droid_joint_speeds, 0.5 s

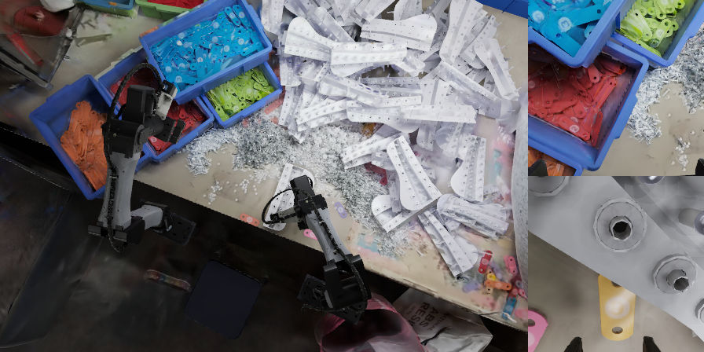R joints 42 99 60 -51 0 -82, 215 -116 33, 0 -1 -100, 82 57 0, 38. L joints 12 76 99 -85 6 12, 271 350 313, 47 0 -88, -3 -100 -1, 93. Camera 51 -40 1408, 16 7 -98, 41 -91 0

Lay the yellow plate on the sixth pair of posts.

[-0.01, -0.01, -0.08, 0.10, 0.00, 0.00, 0.58, 0.00, 0.00, 0.00, 0.00, 0.00, 0.00, 0.00]
